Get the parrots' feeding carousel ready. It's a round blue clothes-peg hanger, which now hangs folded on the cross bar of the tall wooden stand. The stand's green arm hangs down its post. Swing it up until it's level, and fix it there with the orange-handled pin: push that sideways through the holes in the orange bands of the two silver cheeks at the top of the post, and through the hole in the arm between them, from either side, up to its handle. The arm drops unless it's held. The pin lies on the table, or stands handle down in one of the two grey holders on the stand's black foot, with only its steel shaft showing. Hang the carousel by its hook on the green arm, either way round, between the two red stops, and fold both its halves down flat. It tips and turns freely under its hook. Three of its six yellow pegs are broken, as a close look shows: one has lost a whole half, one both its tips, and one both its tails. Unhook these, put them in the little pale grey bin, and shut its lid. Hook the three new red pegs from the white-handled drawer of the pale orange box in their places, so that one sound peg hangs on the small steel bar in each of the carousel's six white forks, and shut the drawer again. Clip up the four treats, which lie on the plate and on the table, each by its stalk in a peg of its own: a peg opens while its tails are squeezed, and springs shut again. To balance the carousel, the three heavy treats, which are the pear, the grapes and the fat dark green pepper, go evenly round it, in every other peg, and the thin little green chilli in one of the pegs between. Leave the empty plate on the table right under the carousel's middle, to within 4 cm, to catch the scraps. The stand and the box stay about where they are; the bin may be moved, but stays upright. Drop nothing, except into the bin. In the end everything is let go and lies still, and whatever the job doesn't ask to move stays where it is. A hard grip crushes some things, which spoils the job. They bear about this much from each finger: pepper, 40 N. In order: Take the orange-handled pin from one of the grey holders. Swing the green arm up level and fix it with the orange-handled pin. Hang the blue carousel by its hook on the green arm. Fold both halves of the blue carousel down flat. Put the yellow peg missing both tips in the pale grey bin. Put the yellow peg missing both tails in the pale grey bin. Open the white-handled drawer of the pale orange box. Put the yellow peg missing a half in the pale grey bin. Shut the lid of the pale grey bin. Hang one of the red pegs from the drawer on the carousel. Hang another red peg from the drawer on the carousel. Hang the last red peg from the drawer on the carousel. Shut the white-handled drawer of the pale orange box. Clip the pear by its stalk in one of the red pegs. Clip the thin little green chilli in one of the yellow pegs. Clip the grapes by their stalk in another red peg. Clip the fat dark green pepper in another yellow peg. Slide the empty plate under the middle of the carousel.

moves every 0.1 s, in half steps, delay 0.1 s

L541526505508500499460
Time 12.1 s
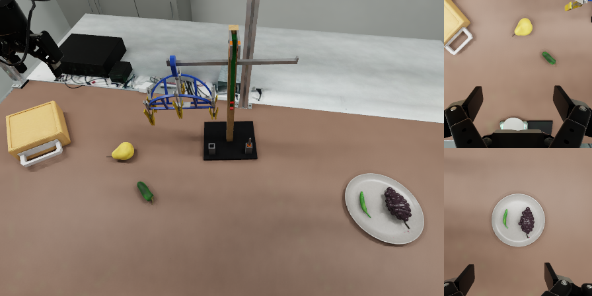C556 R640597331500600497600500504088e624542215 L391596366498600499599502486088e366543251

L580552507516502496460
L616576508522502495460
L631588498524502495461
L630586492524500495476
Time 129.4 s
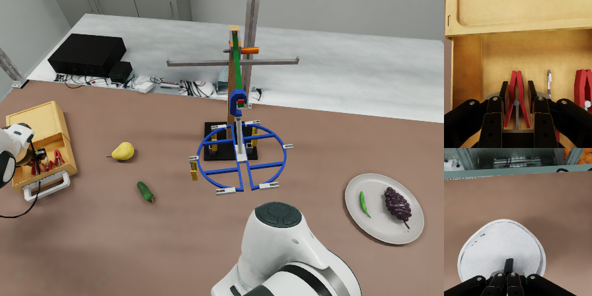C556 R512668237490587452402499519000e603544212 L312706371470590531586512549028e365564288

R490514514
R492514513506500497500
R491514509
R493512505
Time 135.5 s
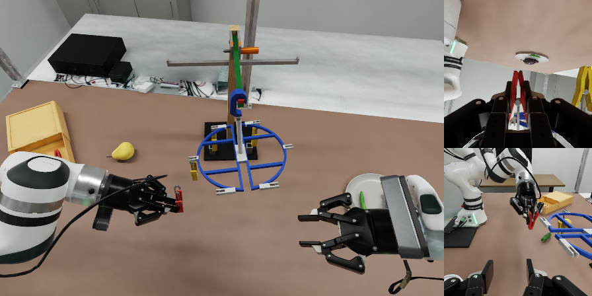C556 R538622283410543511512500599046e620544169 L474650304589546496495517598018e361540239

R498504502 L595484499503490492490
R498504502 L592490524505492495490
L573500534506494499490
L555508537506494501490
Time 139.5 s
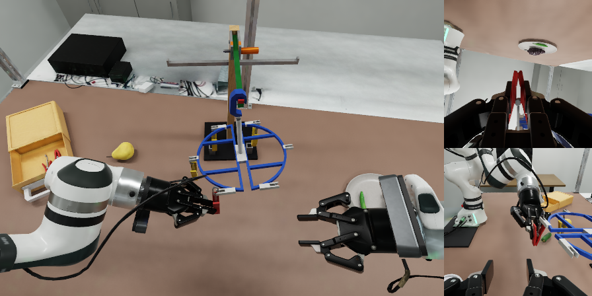C556 R538622283410543511512500599046e620544170 L495648304591540495498516599018e377542244

L499494496
L501494496
L501494496
L501494496
L503496495
L503496495
L503496495
L506496497
L506498501
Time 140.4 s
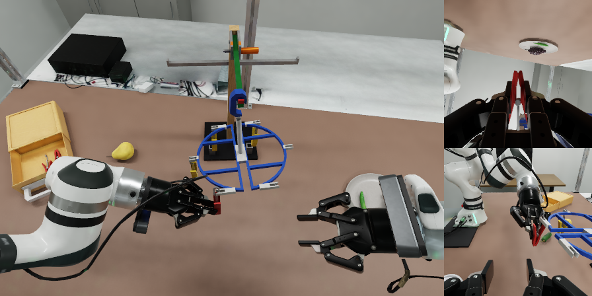C556 R538622283410543511512500599046e620544170 L496648304591540495499517599018e377542244

L508498503
L508500503
L510502503
L511504505
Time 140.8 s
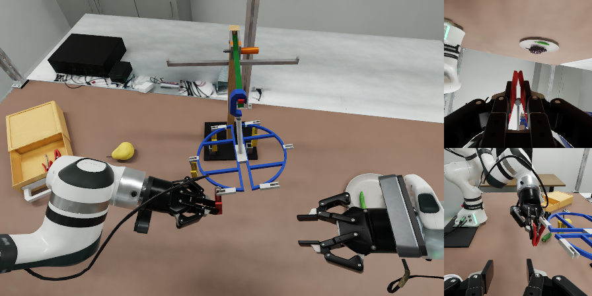C556 R538622283410543511512500599046e620544170 L497647303592540494499517599018e377542244

L509506505
L507508505
L505510505
L505512505
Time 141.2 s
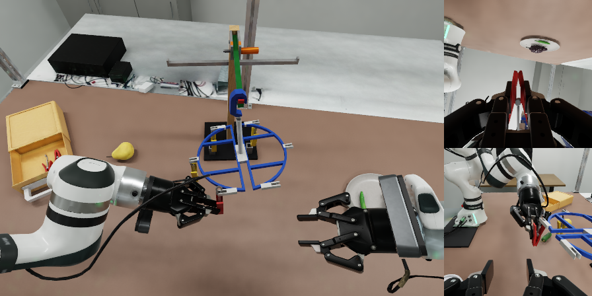C556 R538622283410543511512500599046e620544170 L498646303592539494499517599018e377542244

L505510505
L505510505
L505508503
L505506503
hold
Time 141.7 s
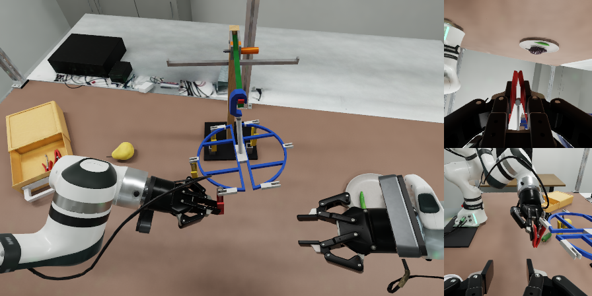C556 R538622283410543511512500599046e620544170 L498647304591540494499516599018e378543244

hold
hold
hold
hold
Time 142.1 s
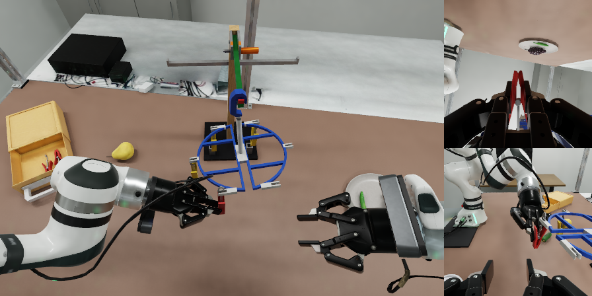C556 R538622283410543511512500599046e620544170 L499648304591540495498517599018e378543245

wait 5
L500504498
L501510496502498498490
L501518496502496498490
L503526494
L499530496502498502490
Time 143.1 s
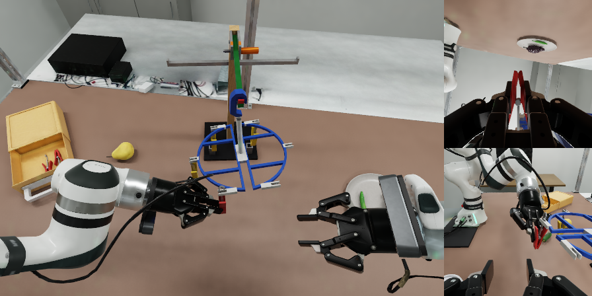C556 R538622283410543511512500599046e620544170 L499648304592539497496516599018e379543245

L500530500504498501490
L499526506506500503490
L499522510508500503490
L502520512510500503490
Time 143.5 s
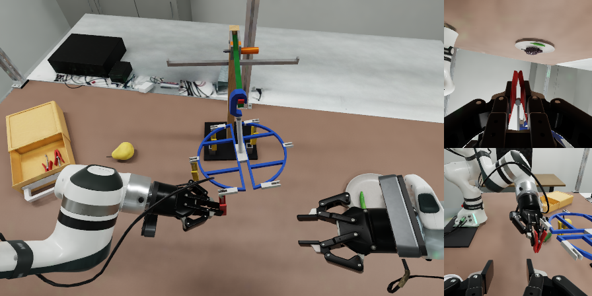C556 R538622283410543511512500599046e620544170 L499652304592540499495515599018e381544246

L504518516510500501490
L506518517510500501490
L507520519510500501490
L504516516506502501490
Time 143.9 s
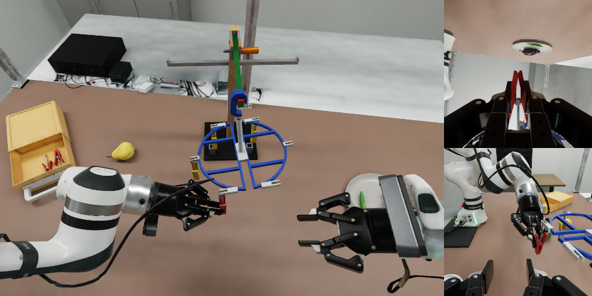C556 R538622283410543511512500599046e620544170 L499653306592540501495510599018e382544246

L504512512
L503508510
L501506506
L501504504
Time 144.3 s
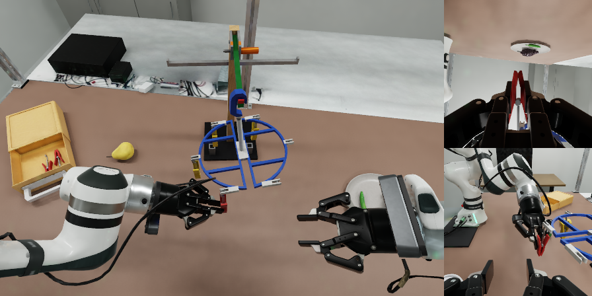C556 R538622283410543511512500599046e620544170 L500655307591540501495509599018e384545247

L501504504
L501504504
hold
hold
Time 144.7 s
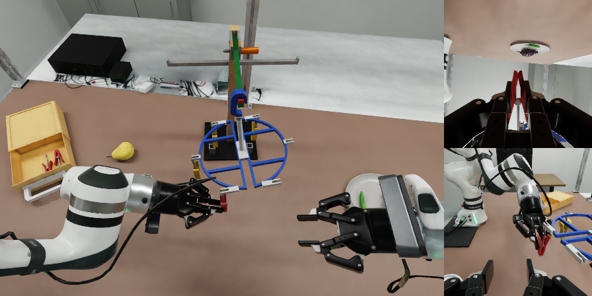C556 R538622283410543511512500599046e620544170 L500655308591541502495508600018e384545247

hold
hold
L499498496
hold
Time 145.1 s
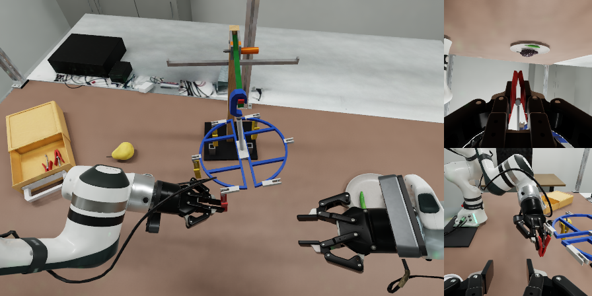C556 R538622283410543511512500599046e620544170 L500655308591541501495508600018e385545248

hold
hold
hold
hold
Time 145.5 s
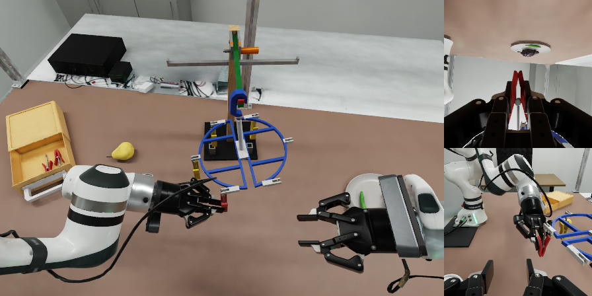C556 R538622283410543511512500599046e620544170 L500655308591541501496508600018e385545248

hold
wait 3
L498500498500498500526
L498500498500498500526
L498500498500498500526
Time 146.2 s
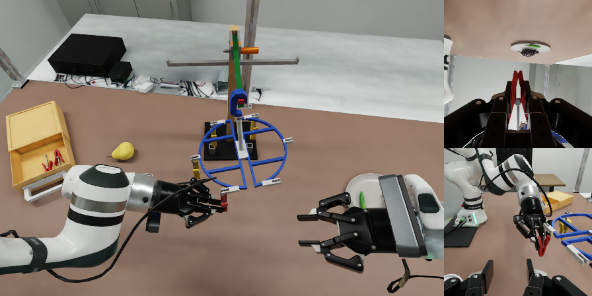C556 R538622283410543511512500599046e620544170 L500655308591541501496508600022e385545248

L498500498500498500517
hold
hold
hold
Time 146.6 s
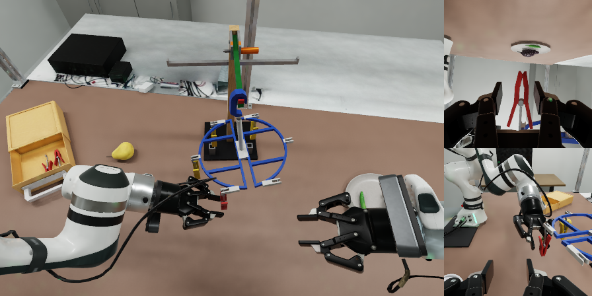C556 R538622283410543511512500599046e620544170 L500656308591541501496508600044e385545248

hold
hold
hold
hold
hold
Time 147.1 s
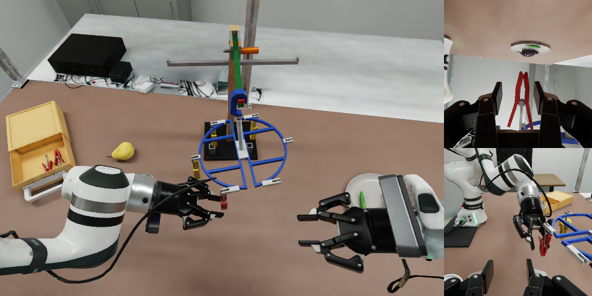C556 R538622283410543511512500599046e620544170 L500656308591540501495508600044e385545248

hold
hold
L461498495
L422496490
L384494496505508505484
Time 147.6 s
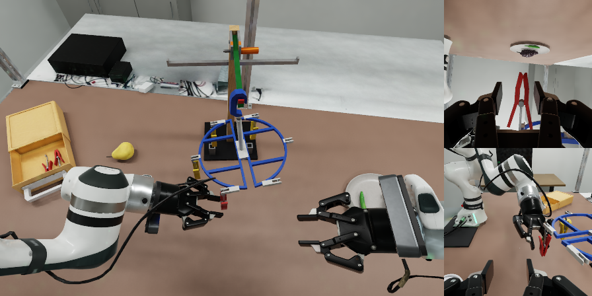C556 R538622283410543511512500599046e620544170 L498656308591541502494508600044e383545247

L363486501510514511484
L351478516514524516486
L348474529515528520500
L349474535515530524500
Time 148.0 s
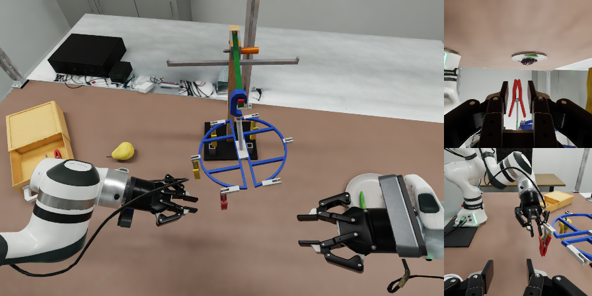C556 R538622283410543511512500599046e620544170 L479657310588548499501501600028e373542245

L354478538515532524500
L356486536513534524500
L357494536512534527500
L356500538512534527500
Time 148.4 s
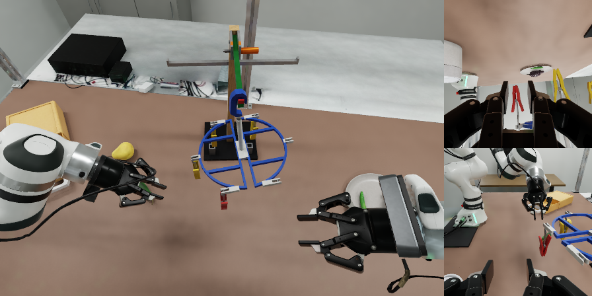C556 R538622283410543511512500599046e620544170 L457654318580560491517491598028e362541241

L358504542510534527500
L359504547509532525500
L358508554509532525500
L356514556507534525500
